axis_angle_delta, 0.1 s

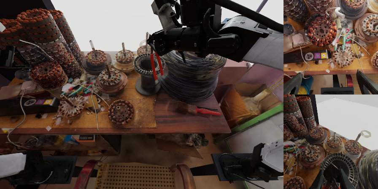R 370 -22 330, 74 54 -41, 60 -80 3, 26. L 275 440 304, 48 0 -88, -3 -100 -2, 92. Camera -26 24 549, 59 -1 -81, -1 -100 1

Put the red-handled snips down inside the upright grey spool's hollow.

right position: 3.3 0.2 2.6; rotation: 0.65 -0.72 -0.22 6.3; gripper: 0.0
left position: 0.0 0.0 0.0
